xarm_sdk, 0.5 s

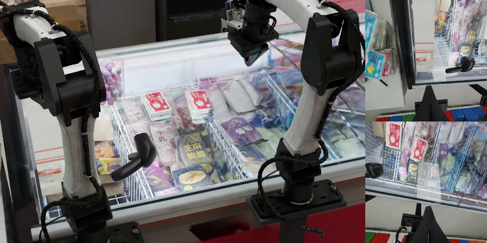R 265 -209 651, 28 -4 -96, 24 -96 11, 0. L 292 272 608, 21 -10 -97, 0 -100 10, 0. Camera -874 312 1351, 78 -25 -58, -30 -95 0
right.set_servo_cartesian([265.0, -209.0, 651.3, 173.5, -15.2, 15.9])
right.set_gripper_position(0)
left.set_servo_cartesian([292.5, 271.8, 608.3, 174.2, -12.3, 1.1])
left.set_gripper_position(0)

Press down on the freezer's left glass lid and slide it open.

right.set_servo_cartesian([261.7, -169.7, 598.2, 171.3, -6.9, 23.8])
left.set_servo_cartesian([300.1, 270.7, 530.4, 170.7, -5.7, 0.1])
